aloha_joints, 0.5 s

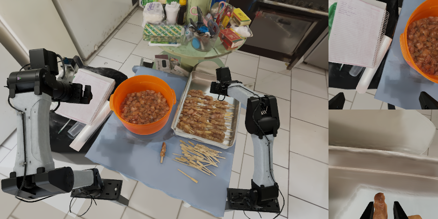R joints 13 138 105 -21 12 15, 590 -236 17, 61 -7 -79, -11 -99 1, 27. L joints 14 76 97 -83 5 12, 276 390 307, 48 3 -88, 1 -100 -3, 95. Camera -105 41 853, 53 3 -85, 7 -100 1
[0.247, 1.333, 1.701, -1.443, 0.094, 0.214, 1.00, 0.227, 2.415, 1.837, -0.358, 0.213, 0.262, 0.28]

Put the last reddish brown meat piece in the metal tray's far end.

[0.247, 1.333, 1.701, -1.443, 0.094, 0.214, 1.00, 0.232, 2.141, 1.571, -0.259, 0.217, 0.265, 0.28]
